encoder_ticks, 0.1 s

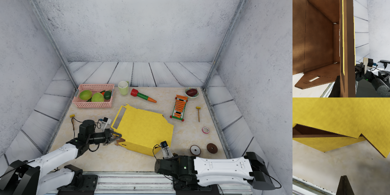R joints 83 45 22 -48 32 55, 109 -165 72, 57 19 -80, 36 -93 3, 0. L joints -20 62 17 13 49 -53, 210 93 140, 27 -90 -35, -11 -39 92, 2. Camera -145 -56 875, 66 0 -75, 0 -100 1
2988,2562,2295,1502,2415,2675,0,1821,2753,2246,2193,2602,1450,2

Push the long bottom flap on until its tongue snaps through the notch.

2993,2555,2282,1515,2440,2687,0,1816,2755,2253,2174,2606,1447,0
